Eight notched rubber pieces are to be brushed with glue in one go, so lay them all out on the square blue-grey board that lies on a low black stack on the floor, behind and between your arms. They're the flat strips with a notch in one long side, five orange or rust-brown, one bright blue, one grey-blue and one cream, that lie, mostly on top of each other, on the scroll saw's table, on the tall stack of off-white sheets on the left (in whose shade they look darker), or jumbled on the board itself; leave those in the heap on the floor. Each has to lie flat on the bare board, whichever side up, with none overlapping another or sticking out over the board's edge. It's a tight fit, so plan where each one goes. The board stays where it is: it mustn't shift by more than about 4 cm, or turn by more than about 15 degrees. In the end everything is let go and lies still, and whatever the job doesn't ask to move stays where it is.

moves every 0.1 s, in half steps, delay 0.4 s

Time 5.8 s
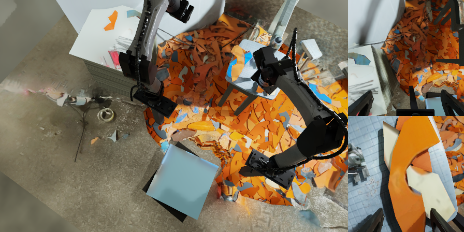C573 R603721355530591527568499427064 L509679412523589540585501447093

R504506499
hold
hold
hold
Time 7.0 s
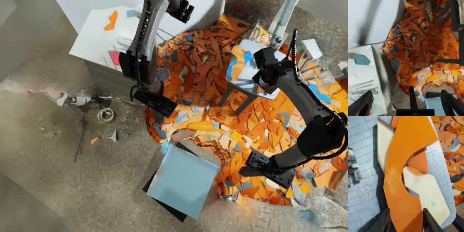C573 R605723355531591526568497427044 L509679412523589540585501447093

R493498504
R493498504
R493500504
R495500504
R497500503
R497500503
R496500501
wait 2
R498494501 L500500500500500500460
R500490500 L500500500500500500460
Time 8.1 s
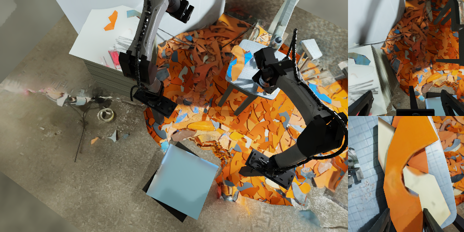C573 R604722355531591526568498427044 L509679412523589540585501447093

R500478500 L500500500500500500471
R503468497 L500500500500500500492
R506450494
R513436488498502492490
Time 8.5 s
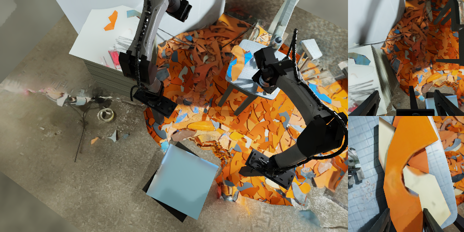C573 R604722355530592527568499427044 L509679412523589540585501447065

R507454464500492487490 L489502506500498500500
R503476442503482484490 L477504514500496500500
R490490417508468481490 L464508520498494501500
R478480417518458477490 L457512524498494501500
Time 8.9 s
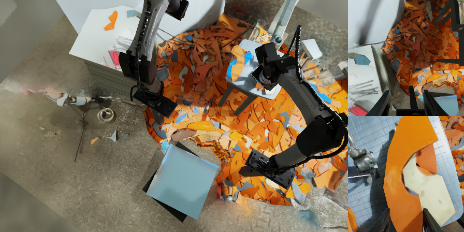C573 R602718358526592530568504427044 L509679412523589540585501447047

R469474428525454479490 L457518524496496501500
R465478438527454481490 L457520524496498501500
R465488442526454481490 L459524523494498502500
R463494444524456482490 L461524523494500502500
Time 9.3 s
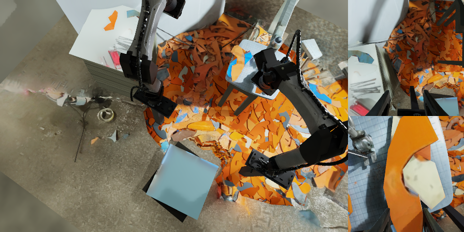C573 R599717350524592532575503434044 L505679414521589541587502451047

R462496447522456483490 L460526521492500502500
R461500449520458485490 L460528521492500502500
R461506451519458486490 L458528520492500502500
R460512452517458486490 L458530520490500503500
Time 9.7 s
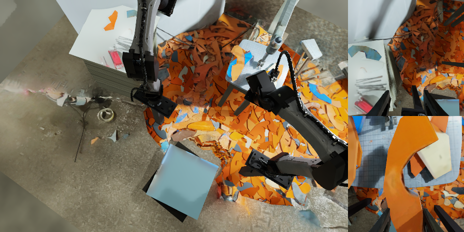C573 R589717338516587546590507456044 L496682418518589541590502456047

R461518456515460489490 L457532518490502503500
R459522456513460489490 L459532517490502501500
R460526460514462491490 L459532515490502501500
R458528461512462492490 L461534515490502501500
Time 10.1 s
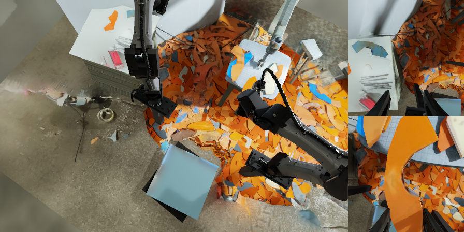C573 R579719328505584554598507480044 L489685421514591539591503460047

R459534465510462493490 L461534515488502502500
R457536465509462495490 L461534515487502500500
R457544465507462496490 L459536515487500500500
R455552464506462494490 L459532515489500499500
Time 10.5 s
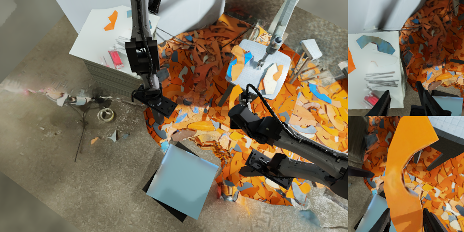C573 R570726319493583555600506503044 L481690424512593535593503462047

R456556466505462494490 L459528517490502501500
R456558466505464494490 L459526517492502501500
R456556468505464496490 L459524517492502501500
R457556470505464496490 L459524517492500501500
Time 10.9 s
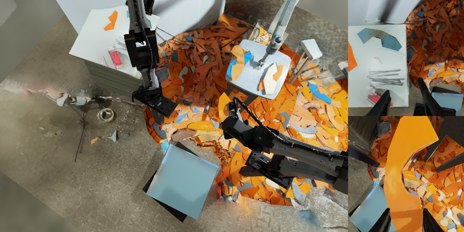C573 R562733312484584553597504523044 L473696427510595529593501464047

R459558471503464497490 L459524517492500502500
R459560471503464497490 L457526518492500502500
R459562469504464499490 L457528516490500503500
R459562469504464499490 L455528516490500503500
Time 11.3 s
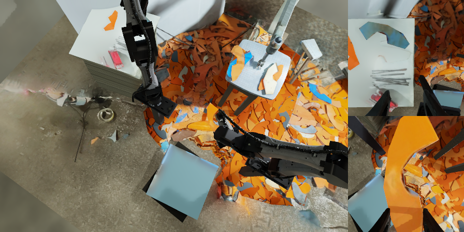C573 R555745305477586546591502541044 L467701429509597524594499466047

R459562471504466499490 L455528516490500503500
R459562471504466499490 L456528514492500502500
R461562470504466501490 L456528514492500502500
R464562472504466501490 L457528516492500502500
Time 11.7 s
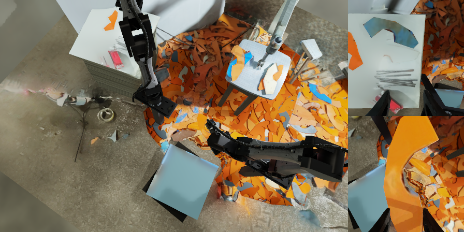C573 R549757299473588539583501556044 L460705432508598520595498468047

R464562472506468500490 L457528518492500502500
R464564472506468500490 L457530518492500502500
R460562473504468501490 L459530515492500501500
R454558475505468503490 L457530516492500501500
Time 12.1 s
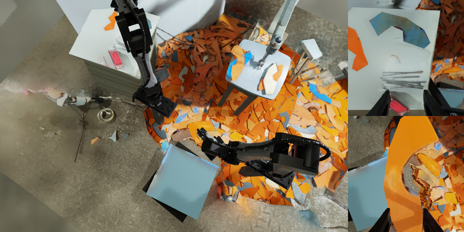C573 R544769294469590531573501569044 L454710435507598517595498469047

R450556476506468505490 L457530516494500500500
R455558472505466503490 L459530515494500502500
R459562471505466503490 L461532515
R463564470504468501490 L461532517494500502500
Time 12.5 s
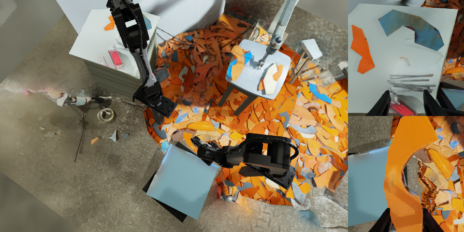C573 R540783288469592525562500579044 L447715439507599514596498471047

R465564469504468501490 L459532517
R468560470506468500490 L459532517494498500500
R470558472506470500490 L462532514
R472560471506470500490 L464532513496498499500
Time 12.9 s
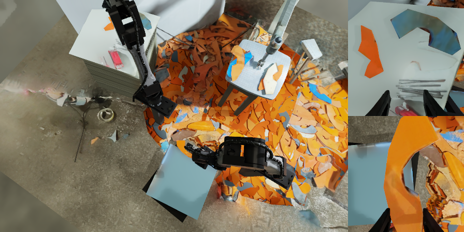C573 R535795283466592518549501587044 L441720442506599513596498472047

R476562470506468500490 L464532513
R477564467506468500490 L463532516496500501500
R479562467506468500490 L462532518
R484542478506476500490 L474526510496500501500
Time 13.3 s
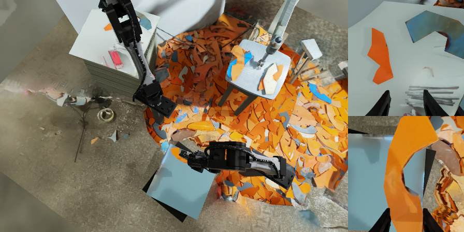C573 R529807278464592513536501593044 L435724446505599513597499474047

R488534481506478500490 L477524507
R491530484506480500490 L480522504497500499500
R490532482506480500490 L479522507
R496530482506482498490 L480522504
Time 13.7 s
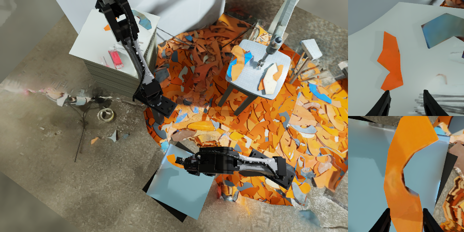C573 R525818273462592508523501597044 L429728450504599513597500475047

R503520489506486498490 L486518502
R501514491506488498490 L490516501497500499500
R502512493506488498490 L494514500
R499514492506488498490 L491516499
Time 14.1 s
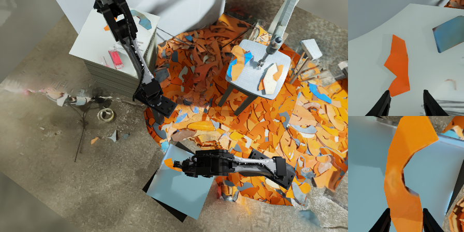C573 R522824270460592505515502599044 L426731452503599514597500476047

R501516491506488498490 L491518499
R504516492505488496490 L489520499
R506516492505490496490 L489518499
R506510494505492496490 L493514498
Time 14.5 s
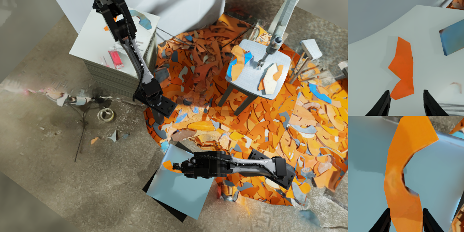C573 R521826268460591503511502599044 L424732453503599515597501476047

R510508497507492496490 L496512495
R512504498507494496490 L498510494
R513504500507494496490 L500510494
R513502502505496496490 L498510494
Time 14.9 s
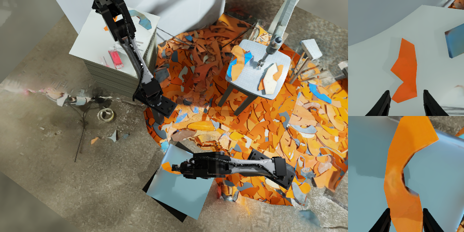C573 R519829267459591501508502600044 L423733454502599515597501477047

R513502502505496496490 L499510492
R513502502505496496490 L501508491
R511502503505498496490 L503504491
R509502501 L505502494
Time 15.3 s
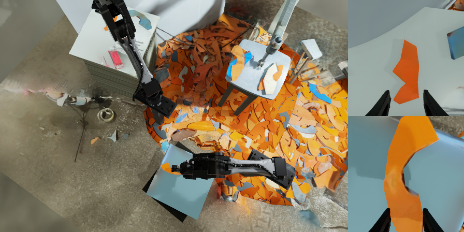C573 R519829266459591501506502600044 L423733454502599515597501476047

R505500503 L503500497
R506500505
R503500503
hold
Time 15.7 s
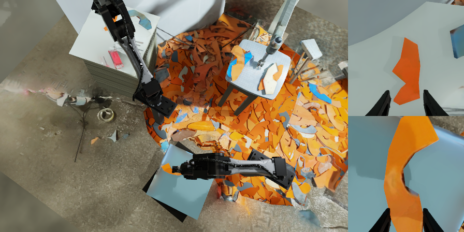C573 R520829266460591501504501600044 L422734453503599514597500476047

hold
hold
hold
hold
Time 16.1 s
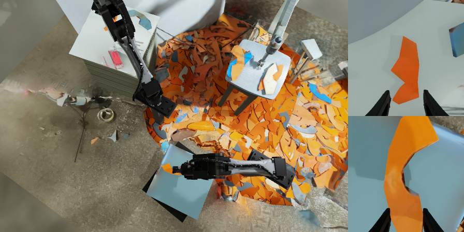C573 R521829266460592502504500600044 L422734453504599513597500476047

R491516511498504501490 L503512495
R488530521 L505522490
R488540527498506501490 L506526486
R498540526499506498490 L502510493506500505500
R504528520 L493484504513500506500
R501524510 L494486506511500507500
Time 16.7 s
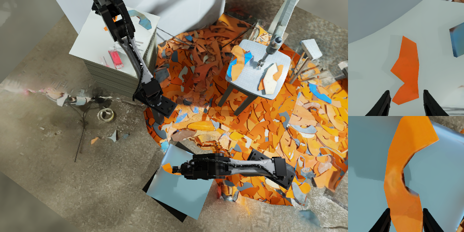C573 R520830266460592502504499600044 L423736452504599512597499476047

R499522504 L494492506510500505500
R501524504 L494496506508500506500
R506524505 L494502506508500504500
R504524505 L495506504508500504500
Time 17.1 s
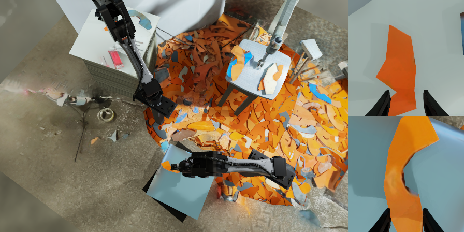C573 R519835269460592504507499600044 L424742450506599509597497476047

R501522504 L496512501
R499518504 L494512502
R506518505 L495512504
R514516504 L496512501
